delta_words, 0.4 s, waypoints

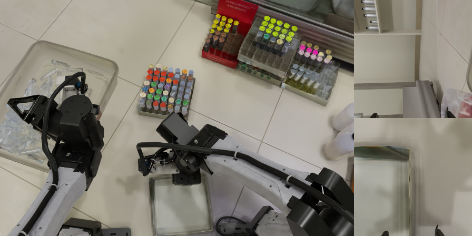R 3 791 184, -26 97 -1, -10 -1 100, 38. L -345 610 284, -92 6 38, 6 100 -1, 56. Camera 845, 0 92 39, 100 0 0

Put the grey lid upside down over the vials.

R right 4 down 26 near 3 tipnear 1 tipright 1 open 1 L right 0 open 1
